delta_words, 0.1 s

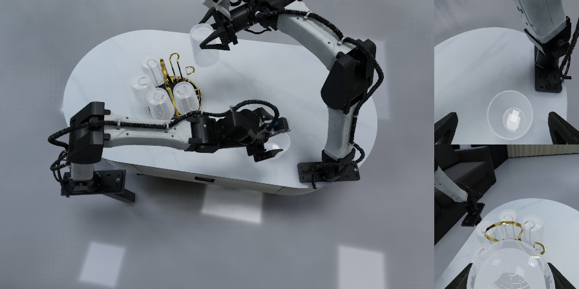R -51 558 528, -93 30 -23, -20 14 97, 69. L 156 681 281, 84 49 24, 18 17 -97, 93. Camera 854, -1 94 35, 100 2 0

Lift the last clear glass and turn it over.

R right 6 down 7 tipaway 2 ccw 4 close 7 L right 2 down 28 away 2 tipnear 5 tipleft 4 open 1
